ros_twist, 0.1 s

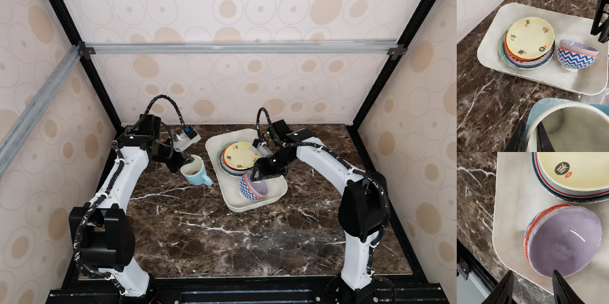R 366 -50 143, 0 51 -86, 43 -78 -46, 41. L 398 184 217, 37 -60 -71, -85 -53 1, 13. Camera -116 67 894, 62 -2 -78, -2 -100 1

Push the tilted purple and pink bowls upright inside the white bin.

right_twist: {linear: {x: 0.000, y: -0.004, z: -0.001}, angular: {x: 0.00, y: 0.00, z: 0.00}}
right_gripper: {position: 0.040}
left_twist: {linear: {x: -0.010, y: -0.001, z: 0.000}, angular: {x: -0.04, y: 0.02, z: -0.04}}
left_gripper: {position: 0.000}
